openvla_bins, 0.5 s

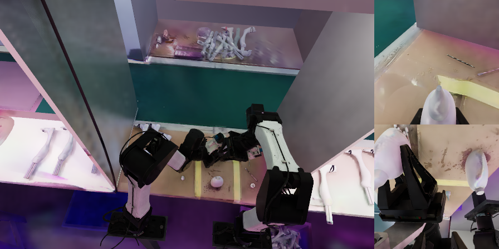R 131 113 846, -54 46 70, 5 85 -53, 29. L 147 119 960, 85 4 52, 31 76 -57, 31. Camera 902, 3 -57 -82

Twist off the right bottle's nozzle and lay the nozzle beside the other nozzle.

123 135 136 124 132 158 81 99 151 113 130 108 100 53
